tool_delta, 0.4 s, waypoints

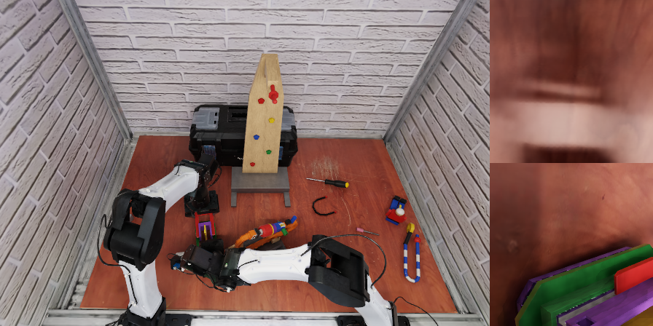R -109 840 332, -31 70 64, -5 -68 73, 0. L -131 836 452, 0 100 3, 98 0 17, 62. Camera 887, 1 78 63, 100 -1 0

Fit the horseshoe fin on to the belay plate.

R500500500500500501500 L479499508501497497498
